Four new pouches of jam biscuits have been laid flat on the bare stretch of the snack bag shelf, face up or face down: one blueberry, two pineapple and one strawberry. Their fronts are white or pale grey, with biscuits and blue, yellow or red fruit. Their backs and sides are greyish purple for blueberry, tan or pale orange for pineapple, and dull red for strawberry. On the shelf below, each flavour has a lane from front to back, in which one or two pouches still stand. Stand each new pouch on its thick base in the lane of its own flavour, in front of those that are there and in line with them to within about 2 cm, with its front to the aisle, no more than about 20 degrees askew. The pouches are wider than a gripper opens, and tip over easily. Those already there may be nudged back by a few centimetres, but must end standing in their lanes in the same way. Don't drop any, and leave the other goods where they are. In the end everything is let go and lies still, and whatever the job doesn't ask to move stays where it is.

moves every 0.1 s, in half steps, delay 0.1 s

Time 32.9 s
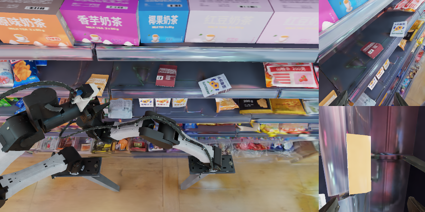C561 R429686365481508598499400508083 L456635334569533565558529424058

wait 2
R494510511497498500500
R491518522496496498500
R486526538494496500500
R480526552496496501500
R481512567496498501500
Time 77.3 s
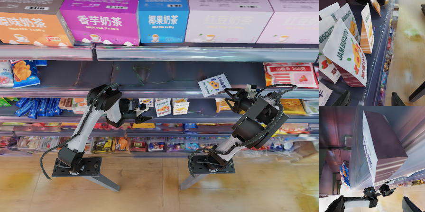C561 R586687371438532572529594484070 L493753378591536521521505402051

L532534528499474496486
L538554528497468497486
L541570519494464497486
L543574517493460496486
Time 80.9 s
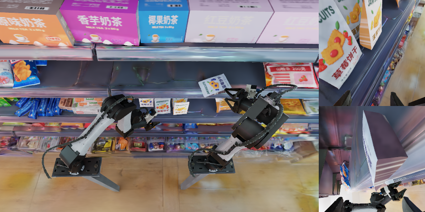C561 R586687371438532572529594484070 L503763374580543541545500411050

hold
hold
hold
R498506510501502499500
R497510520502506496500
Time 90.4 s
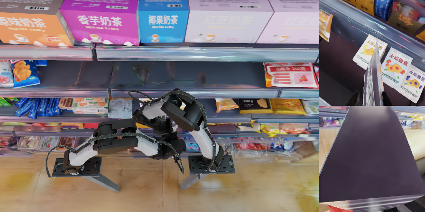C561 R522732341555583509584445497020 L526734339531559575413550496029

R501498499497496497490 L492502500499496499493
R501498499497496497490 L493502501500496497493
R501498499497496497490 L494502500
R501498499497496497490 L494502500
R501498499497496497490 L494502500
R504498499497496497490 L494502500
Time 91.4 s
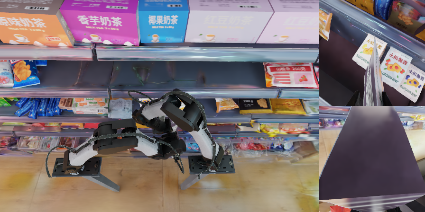C561 R520732342553584510585447497034 L526734340531558575414551495028

R513462479489500491500 L489508497
R501438477489502491500 L483520497493496498490
R488416476490502493500 L475530497489492491490
R486398494496510504505 L468544487478486474490
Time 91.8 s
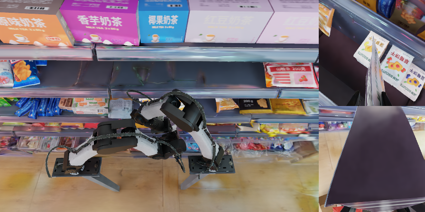C561 R518731343553584512585448495043 L525732341530556577416554493027

R491388508497518517505 L467564474464484457490
R523378527502532531511 L452580447446484438490
R550366549507542545510 L434588425431480419490
R565364568517544550511 L410578426425482422488
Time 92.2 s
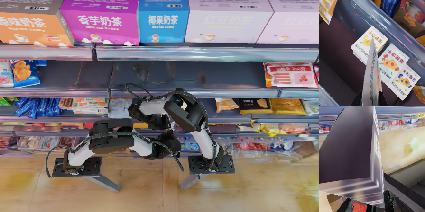C561 R517721345547588509588454487052 L516735339532557576427566481019

R556412568520542544506 L436522445434484419489
R529468547515530530500 L462480475441482412491
R506492533512520521500 L473462495443480411493
R482492531517516520500 L477468508445480417495
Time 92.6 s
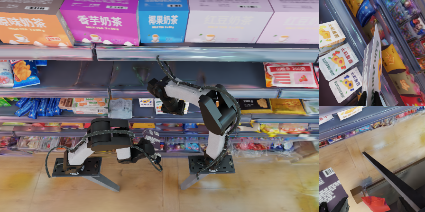C561 R529705354534594506590469469060 L490749332535571560454569445010

R468484536522516523500 L476482509445482425495
R470488532519516517500 L487482512447486427491
R474494528518514513500 L493484515448490428491
R474494528518514513500 L507476516448496425491
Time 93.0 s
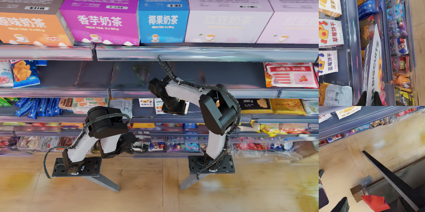C561 R529705354534594505590469469060 L474750336544575550493558419010

R475496526517514512500 L522466517451500422491
R477496528517514512500 L545454532457510414491
R477496528518514513500 L558446544462516411491
R475496529518514513500 L564442564471522412491
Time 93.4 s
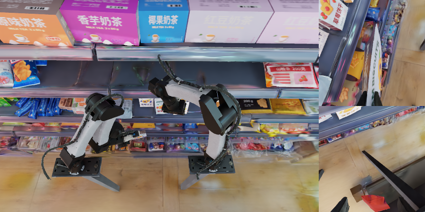C561 R529705354534594505590469469060 L468751343560570539527528408010

R475498529518514513500 L563438575478526413491
R477498528517514512500 L556450593492526425491
R481498524515510510500 L549464603500524436491
R487498515510508507500 L539482593507524452491
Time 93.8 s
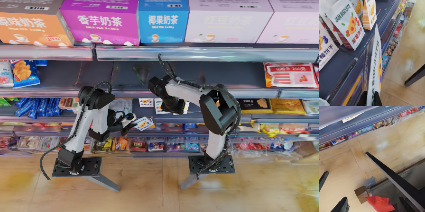C561 R527705356531595507590473465060 L472748362581547536540501408010

R493500510507504504500 L528494581511524465491
R498498504 L519494549515524478491
L516492526517524486491
L517490500517524492491
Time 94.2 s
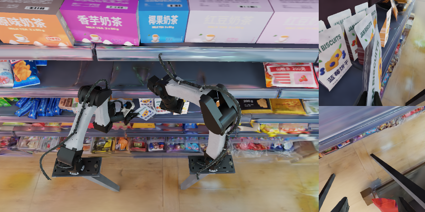C561 R526705358529595510589477461060 L474750378587532537541494409009

R503498497 L520490489516522496491
R503498497 L519490488517522498491
R504498499 L517488489518520499491
R504498499 L517488489518520499491
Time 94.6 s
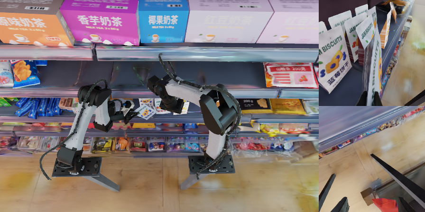C561 R526705358529595510589477461060 L474750378588531536540492408009

R504498499 L517488489518520499491
R503498497 L516490490517518500491
R503500497 L512492492514514500491
R503502497 L507496493511510500491
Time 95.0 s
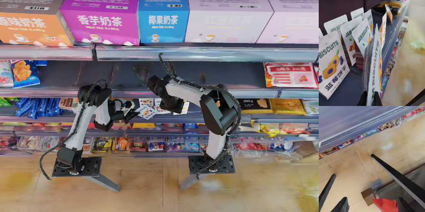C561 R526705358528595511589478461060 L475749378590528532535496406009

R503502497 L504498496507506502491
R503502497
R503502497
R503502497
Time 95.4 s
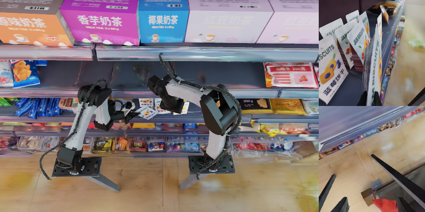C561 R526705358529595511589478461060 L476748377591527530531500405009

hold
hold
hold
R496500496497510514500 L501490499504492504491
R490502493497520528500 L506482494512488510491
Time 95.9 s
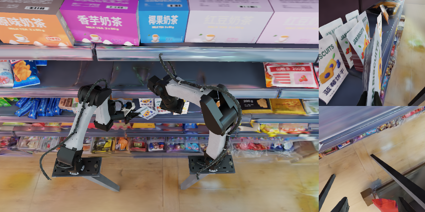C561 R526705357529595510589477461060 L476748377591528530531500405009

R486498494498534547500 L519486471508488523491
R480494500500546561500 L531480460509490533491
R477496505501554571500 L546464456512496541491
R474500508501558576500 L551458454512502547491
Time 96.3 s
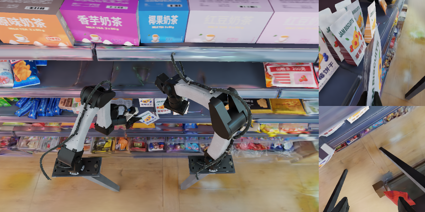C561 R528704356513599507585492447060 L480749368587539530532502405009

R473510509500558581506 L550452457512506550491
R469512513498556582506 L546450459513508551491
R466516519500554583505 L547442466513506551491
R461514526501550585500 L549440470514506553491
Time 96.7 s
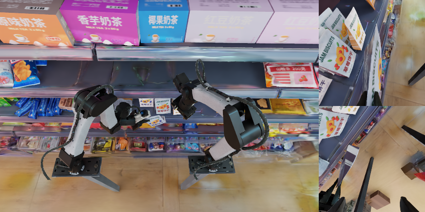C561 R531707354484598506563515424065 L492737360580553527521516404009

R464514535504548588500 L551438479512502550491
R465510542505544589500 L551436487509500547492
R475518535501542582500 L544448494503496538492
R482524528497538575500 L538458499496492531492
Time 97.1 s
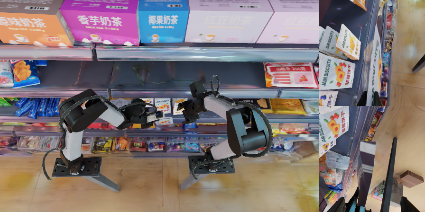C561 R533715354454588512530528409066 L505724356571565526510527404009

R487516524497526558500 L521470508498490521492
R488508522500516544500 L511472514500490511492
R482490525506506530500 L500478514501492504492
R483484522509502521500 L498478513503492500492
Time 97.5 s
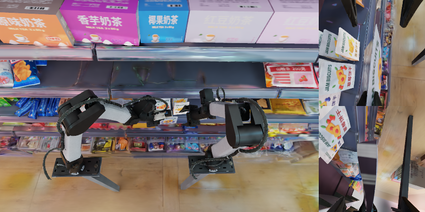C561 R534720354439577517509528404066 L510721355564573525507526404009

R483488517505500517500 L503474514504494499492
R486490511503500514500 L505472514504494496492
R486492508501500513500 L507470516506494494492
R488492508501500513500 L508468517506494494492
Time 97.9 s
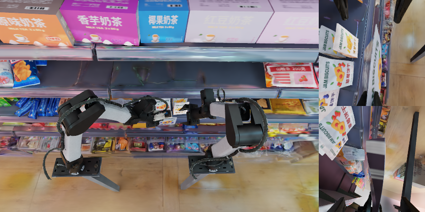C561 R534719356436575519507531405066 L509722355562574524507525404009

R490494507501500510500 L508468514506494494492
R493496504501500507500 L508472512506496494492
R494498503 L504480507
L501492504
